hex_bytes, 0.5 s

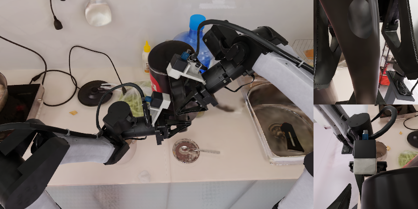R 55 432 356, -76 62 -20, -10 18 98, 46. L 81 498 351, 99 -9 8, 7 -12 -99, 17. Camera 725, 0 77 64, 100 0 0

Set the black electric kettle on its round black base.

5EC8186697A279B7EF7F18167DB6858387DB7FCFFF
